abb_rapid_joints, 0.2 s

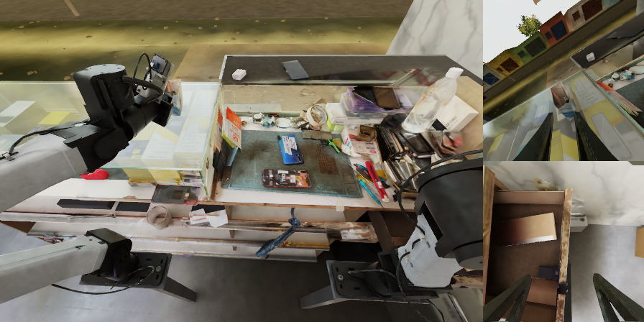R joints -93 68 30 -27 -8 -4, 11 -566 38, 12 -43 -89, -99 -7 -9, 90. L joints -19 58 43 4 -14 26, 359 228 283, 98 -8 -19, -17 -86 -48, 32. Camera -90 -1 549, 64 5 -77, 5 -100 -2
T_ROB_R: MoveAbsJ [-92.6,68.0,30.1,-26.7,-8.1,-4.0], vmax, fine, tool0;
T_ROB_R: g_MoveTo 90.0;
T_ROB_L: MoveAbsJ [-19.3,58.2,42.7,4.1,-14.4,26.5], vmax, fine, tool0;
T_ROB_L: g_MoveTo 32.3;

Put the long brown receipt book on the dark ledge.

T_ROB_R: MoveAbsJ [-77.7,65.4,26.7,-21.4,4.7,12.5], vmax, fine, tool0;
T_ROB_R: g_MoveTo 90.3;
T_ROB_L: g_MoveTo 31.8;
